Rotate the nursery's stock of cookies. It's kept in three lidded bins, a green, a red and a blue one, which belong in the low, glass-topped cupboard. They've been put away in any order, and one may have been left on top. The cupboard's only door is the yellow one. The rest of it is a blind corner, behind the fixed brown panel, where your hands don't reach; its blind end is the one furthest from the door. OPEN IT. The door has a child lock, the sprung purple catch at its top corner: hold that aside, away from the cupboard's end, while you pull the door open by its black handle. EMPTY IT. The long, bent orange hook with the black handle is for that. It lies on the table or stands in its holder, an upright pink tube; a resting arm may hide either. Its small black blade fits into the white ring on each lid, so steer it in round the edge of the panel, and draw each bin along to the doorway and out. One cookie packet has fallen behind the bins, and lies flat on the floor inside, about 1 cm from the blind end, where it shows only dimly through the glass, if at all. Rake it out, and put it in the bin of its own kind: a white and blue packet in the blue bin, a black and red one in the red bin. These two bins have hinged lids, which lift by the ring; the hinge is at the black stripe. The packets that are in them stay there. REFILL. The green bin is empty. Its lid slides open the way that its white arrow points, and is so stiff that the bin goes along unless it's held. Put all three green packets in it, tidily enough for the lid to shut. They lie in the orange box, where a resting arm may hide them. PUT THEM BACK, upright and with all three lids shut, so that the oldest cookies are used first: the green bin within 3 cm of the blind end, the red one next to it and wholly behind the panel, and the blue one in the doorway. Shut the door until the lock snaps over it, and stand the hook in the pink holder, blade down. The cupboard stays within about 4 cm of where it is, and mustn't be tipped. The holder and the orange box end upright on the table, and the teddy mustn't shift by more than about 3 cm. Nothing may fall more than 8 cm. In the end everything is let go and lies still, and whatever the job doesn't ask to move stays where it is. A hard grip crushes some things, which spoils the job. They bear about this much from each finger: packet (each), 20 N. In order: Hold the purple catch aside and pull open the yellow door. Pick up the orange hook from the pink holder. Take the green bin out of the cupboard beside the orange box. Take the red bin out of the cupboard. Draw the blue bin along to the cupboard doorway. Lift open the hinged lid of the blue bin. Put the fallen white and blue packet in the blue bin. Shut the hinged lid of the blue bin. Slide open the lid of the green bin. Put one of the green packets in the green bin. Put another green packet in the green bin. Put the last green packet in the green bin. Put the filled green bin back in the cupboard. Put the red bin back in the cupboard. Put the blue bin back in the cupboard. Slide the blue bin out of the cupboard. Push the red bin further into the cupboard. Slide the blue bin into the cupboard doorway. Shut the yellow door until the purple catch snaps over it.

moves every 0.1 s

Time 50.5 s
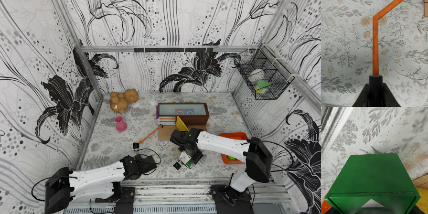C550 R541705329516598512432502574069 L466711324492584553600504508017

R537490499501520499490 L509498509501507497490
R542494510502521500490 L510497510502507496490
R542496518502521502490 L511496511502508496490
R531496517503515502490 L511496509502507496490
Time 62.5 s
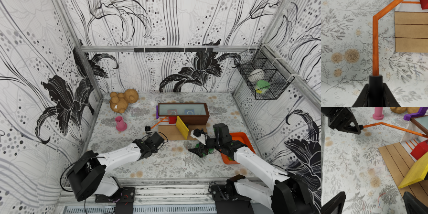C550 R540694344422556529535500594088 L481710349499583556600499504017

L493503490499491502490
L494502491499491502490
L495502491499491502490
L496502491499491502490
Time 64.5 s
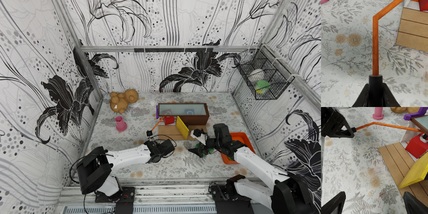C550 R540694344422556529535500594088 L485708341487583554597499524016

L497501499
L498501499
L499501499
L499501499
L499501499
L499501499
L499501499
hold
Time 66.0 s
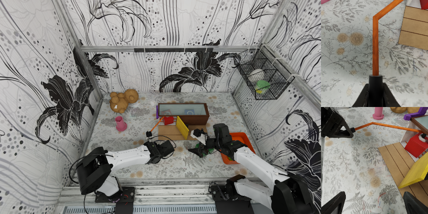C550 R540694344422556529535500594088 L485709340486583554597500524016

L494504481499502500490
L487503476498505501490
L482503472498506501490
L482502470498505501490
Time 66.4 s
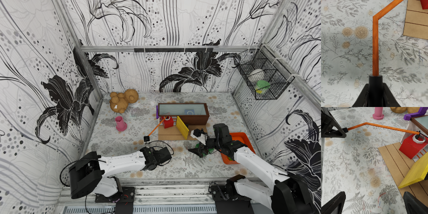C550 R540694344422556529535500594088 L481710333489583555598500520016

L485502469498504501490
L486502469498503501490
L487502471498502501490
L487502474498501501490
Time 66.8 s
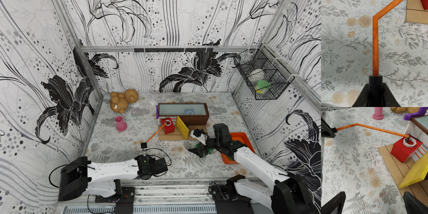C550 R540694344422556529535500594088 L478710324492583556599500513017

L488502476
L490502478
L491501479
L492501479498498501490
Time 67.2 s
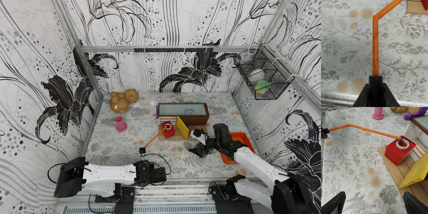C550 R540694344422556529535500594088 L477710317494583556599500512017

L493501479
L494501479
L496501483499499501490
L498501487498500501490
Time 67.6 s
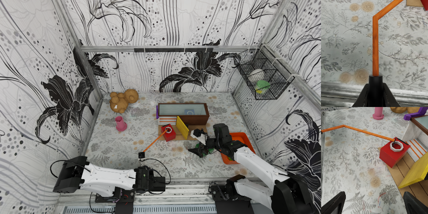C550 R540694344422556529535500594088 L476710311495583556599499510017

L499501492
L499501495
L501500498
L503500499
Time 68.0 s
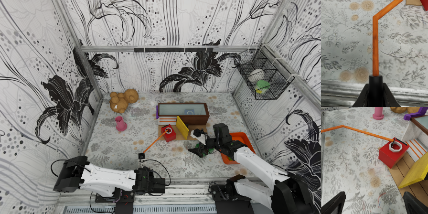C550 R540694344422556529535500594088 L476710311495583556600499510017

L504499501
L505498502
L504496501498500502490
L502495499
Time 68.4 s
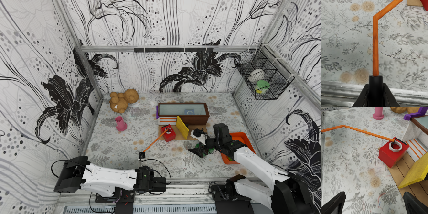C550 R540694344422556529535500594088 L476710312494583556599500510017

L501490498498500502490
L499485498498500503490
L503480498498500501490
L505478499498500499490
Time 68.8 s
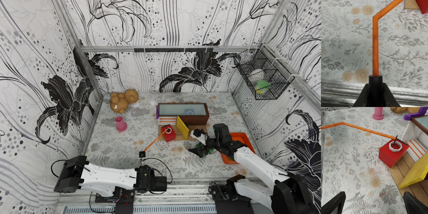C550 R540694344422556529535500594088 L477707311493583556599501510017

L503484499
L500490499
L499495498
L500496498
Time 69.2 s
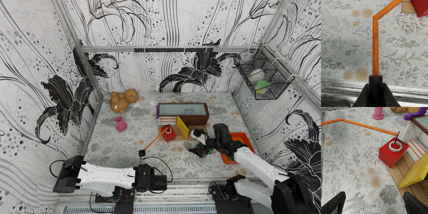C550 R540694344422556529535500594088 L477703312494583556599500511017

L501496498
L502496498
L502498498
hold
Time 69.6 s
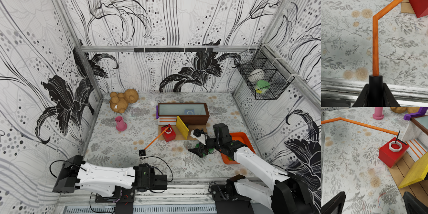C550 R540694344422556529535500594088 L477702311494583555599500510017

hold
hold
hold
hold
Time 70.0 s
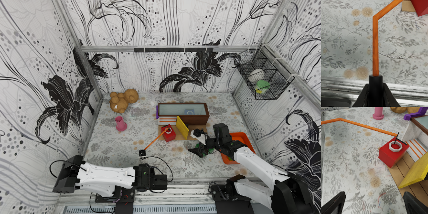C550 R540694344422556529535500594088 L477702311494584554599500510017

hold
hold
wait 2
R500499505497505498500 L499500503500498500490
R500499510495510496500 L497500505500496500490
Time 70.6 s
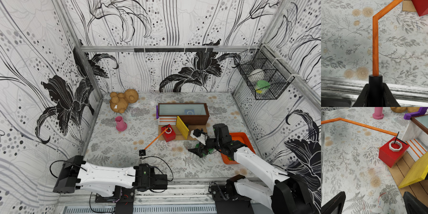C550 R540695343423557529536501593088 L477703312493584554599501512017

R495491518493516494500 L494501511501492499490
R491480527492522493500 L492503516501489499490
R485472533493525492500 L490509519501488498490
R483473535493527492500 L490515520501488498490
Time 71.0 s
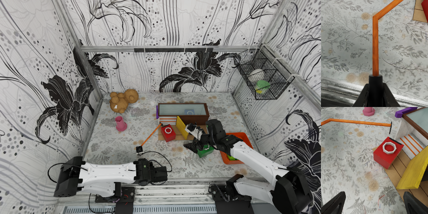C550 R534690349432565535548504587088 L474703317487584553597500525017

R483481535492528492500 L487522519500489500490
R484487535492529492500 L484525519500489501490
R484495535492529492500 L490519512500493501490
R483499535493528492500 L497512506
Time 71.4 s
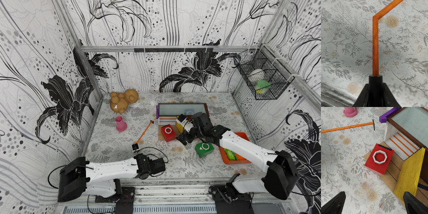C550 R525687358447574542566505575088 L469709322478584550593502537017

R483508534493528493500 L502506501
R483514534493528493500 L501505500
R491509525496522495500 L500505499
R492512524497520495500 L499505499
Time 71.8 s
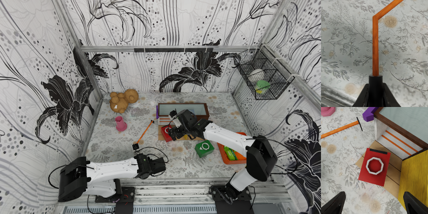C550 R519694365462582544580505559088 L469709322479584551593501537017

R492513522498519496500 L499504499
R488514523498517496500 L500502500
R488515520498514496500
R491511517499512497500
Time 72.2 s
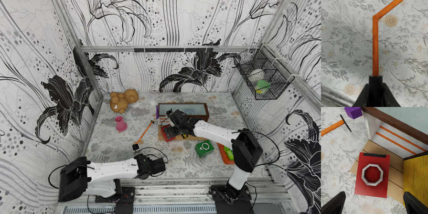C550 R514701370472586544587503549088 L469710322479584551593501537017

R492505516500510498500
R493503514501508499500
R494502512501506499500
R495502511501505498500
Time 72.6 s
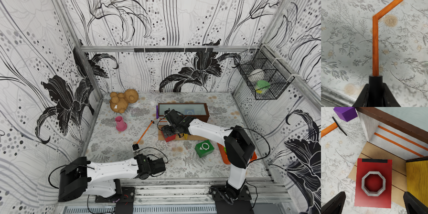C550 R512704372476587544590503544088 L469710322479584551593501537017

R495501510502505498500
R495501510502505498500
R495502510502505499500
R496501510501505499500
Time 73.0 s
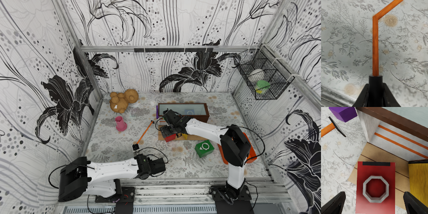C550 R510706373478587543591502542088 L469710322479584551593501537017

R498499509502504499500
R499496508502503499500
R500495507503503499500
R500495507503503499500
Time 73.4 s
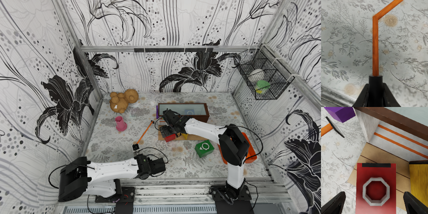C550 R510707374479588543591501541088 L469710322479584551593501537017

R500495507503503499500
R499496506
R500498504
hold
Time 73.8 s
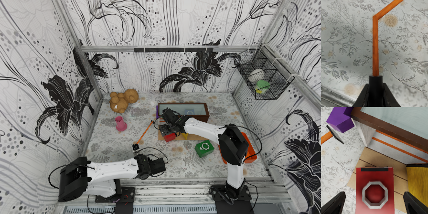C550 R510705375480587546592500539088 L469710322479584551593501537017

hold
hold
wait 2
R498502501500499501500
R496504503501498502500
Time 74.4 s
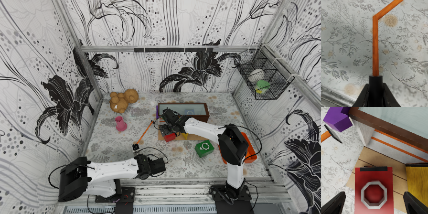C550 R510706375481587546592500539088 L469710322479584551593501537017

R495515504501498502500
R495524504501497502500
R498530501
R501532498
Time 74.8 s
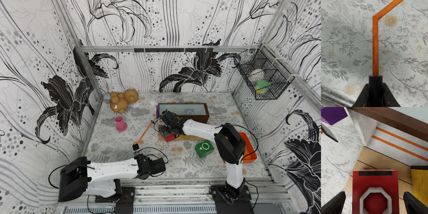C550 R509712376480586546592500539088 L469710322479584551593501537017

R501522498499498500500
R501514499
R500508500
R501506499
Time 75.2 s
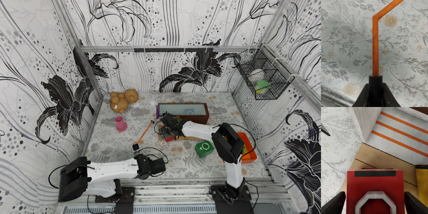C550 R509715376480586546592500540088 L469710322479584551593501537017

R501506498499498500470
R502506498499498500470
R502506498499498500484
R502506498499498500491
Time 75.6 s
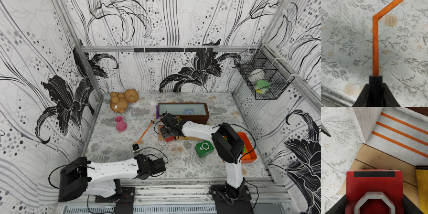C550 R509715376480586547592500540068 L469710322479584551593501537017

R502506497499498500491
R502506497498499500491
R504500495497499498490
R507495492496499497490
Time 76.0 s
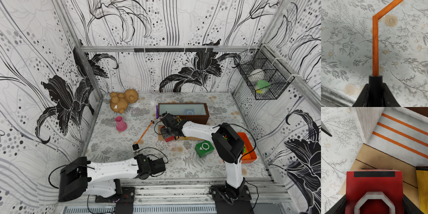C550 R509715376479586547591500541068 L469710322479584551593501537017

R508480490497498498490
R510466489498498499490
R510456489
R510444491502498502490
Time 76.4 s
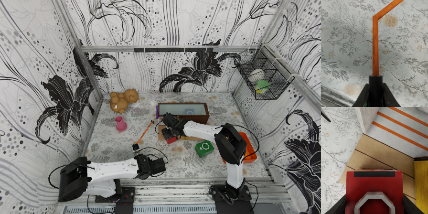C550 R512713372482589541590498543068 L469710322479584551593501536017

R506433496506497506490
R506425498509497508490
R507423500509498509490 L500500501500503500490
R509425501509498509490 L500501501500505500490
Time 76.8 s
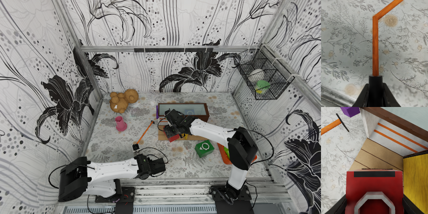C550 R514699369477587543589501546068 L469710322479584551594502535017

R511428500509498509490 L501501502500507500490
R512429501509498509490 L503499503501507498490
R512428502509498509490 L505498504501508497490
R511427504509499510490 L505498505501508497490
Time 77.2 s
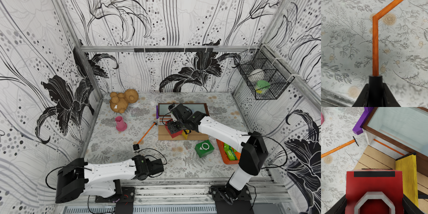C550 R517687369472584546588503548068 L468710322481584551596504529017

R517435514509501510490 L504499505501508497490
R523443523507503509490 L504499505501508497490
R524453527506504508490 L504499505501507497490
R526465529504505506490 L505498505501507496490
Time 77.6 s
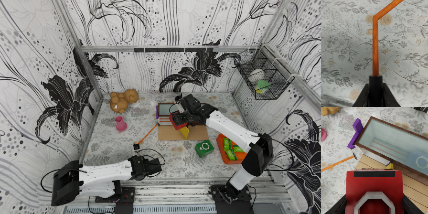C550 R524674377469581550590508544068 L468711323485583553598505520017

R525478528502505503490 L505499505501506496490
R527489530500506501490 L505499505500506496490
R518491522500504501490 L506499504500505496490
R521490520499504500490 L506499503500505496490
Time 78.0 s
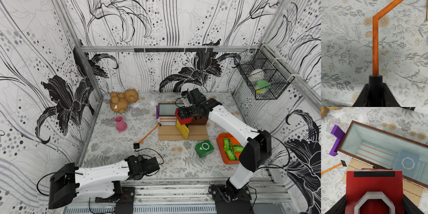C550 R533676385473583549593508537068 L467710324488583554599505514017

R525487520499504499490 L506500503500506496490
R531485525499505499490 L506500503500506495490
R539485525499507498490 L507500504500506495490
R542486521497506497490 L508499504499506495490
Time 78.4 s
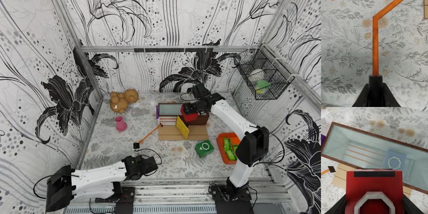C550 R543677392479586547595507530068 L466710324490583555599506509017

R540484517497505497490 L509500504499506495490
R540482515498504498490 L510500504499506494490
R541482513498503497490 L511500504499506494490
R541482511497503497490 L511500505499505493490
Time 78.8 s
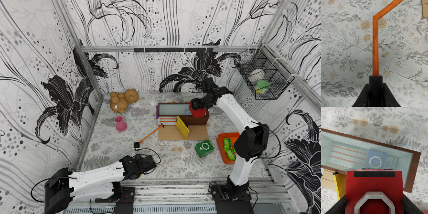C550 R557676398485589543597505523068 L465710325492583556600507504017

R541481512498502497490 L512499505499505493490
R542481510498502498490 L512499505499505493490
R542482508499501498490 L513499506499505493490
R542483510500501498490 L514499508499504493490
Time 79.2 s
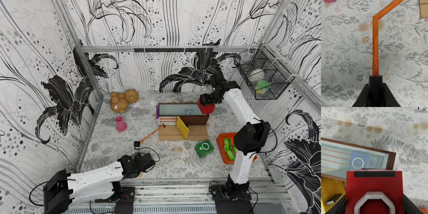C550 R571673403489591541598503519068 L465711327494583555600507501017

R541485512 L516498510500503492490
R539486514502499498490 L517498511500503492490
R538491516504499498490 L518498513500503492490
R536495518505498498490 L519497514500502492490
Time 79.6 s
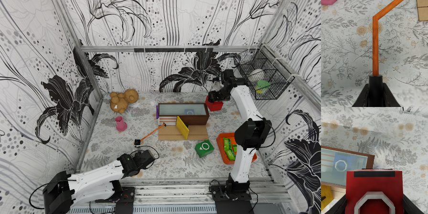C550 R585674408492591540599501517068 L466711329495583555600506500017

R535497520507497499490 L520496515500502492490
R531503526509497499490 L522494517501502491490
R527507528511496499490 L524492519502502491490
R522512528511496499490 L526488521503503490490
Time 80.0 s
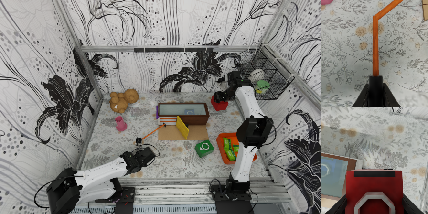C550 R595680414493590543598500518068 L466713332493584553600509499017

R517520526510495500490 L527488523503503490490
R514525527510495500490 L528487524503503490490
R512525526510495500490 L528488524503503490490
R509525526510495500490 L529487525503504490490
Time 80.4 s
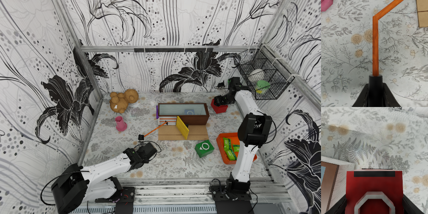C550 R599693418491589544598499522068 L469713337493584553600509498017

R508524525511495501490 L528487526503504490490
R507525524510495501490 L528486527503504490490
R506527522509496501490 L529486528503504490490
R506527521508497501490 L529485529503505490490
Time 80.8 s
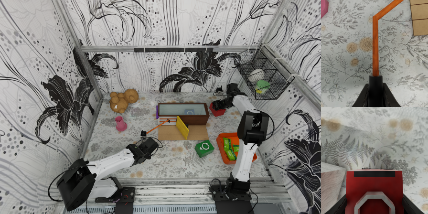C550 R601707421488588546597500525068 L472712343494585553600509496017

R504525517507497501490 L528485528503505490490
R503521512506498501490 L526485528503506490490
R503515509505499501490 L524485526503507490490
R503506508504500501490 L522486523504506491490
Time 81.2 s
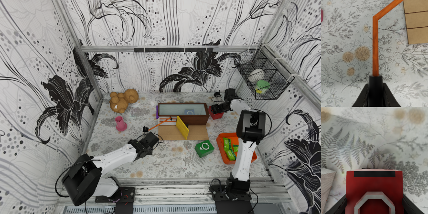C550 R601716423487587547596500527068 L474711348496585552599508493017

R502503505 L523486524504507491490
R502505501 L523485525504507491490
R502505499499501501490 L522485524504506490490
R502505498 L522484523504507490490
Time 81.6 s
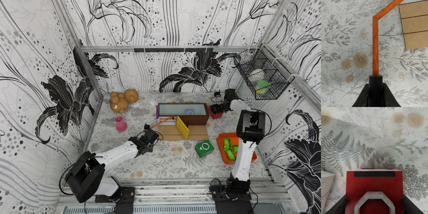C550 R601717424486586549596500527068 L475711352499586551599508489017

R503505498 L522485522504507490490
R503505498 L521486522505507491490
R502505498499501500521 L521486522505507491490
R502505498499501500521 L520486522505507491490
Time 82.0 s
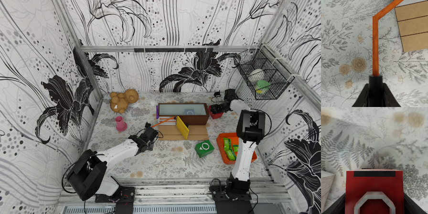C550 R601718423486587548596500527080 L476711354501586551598508484017

R502504498499501500515 L520485523505507490490
R502499501 L520485520505506490490
R502495502 L520485517505505490490
R501494502 L519485515505504490490
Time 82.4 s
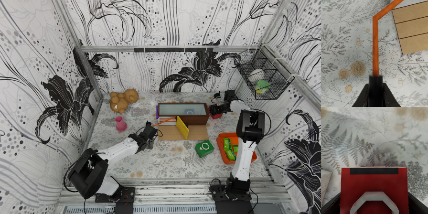C550 R602719422486587547596501527088 L477711356503586550598508481017

R501494502 L518485515505503490490
R501494502 L517485515505502491490
R501494502 L517485515505502491490
R501494502 L515487513505501492490
